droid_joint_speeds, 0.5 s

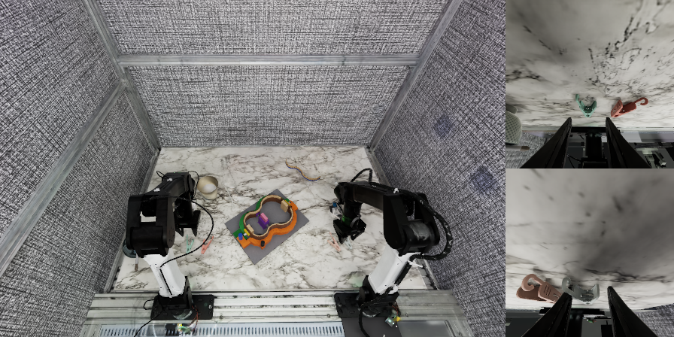R joints 4 106 60 -64 4 -11, 226 -300 14, -33 -9 -94, 26 -97 1, 45. L joints 3 106 69 -73 -1 2, 242 319 49, -35 0 -94, 0 -100 0, 45. Camera -127 75 880, 64 -1 -77, -1 -100 0

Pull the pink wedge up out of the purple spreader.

[0.06, 0.00, 0.44, -0.44, -0.18, -0.26, 0.50, 0.00, 0.00, 0.00, 0.00, 0.00, 0.00, 0.50]
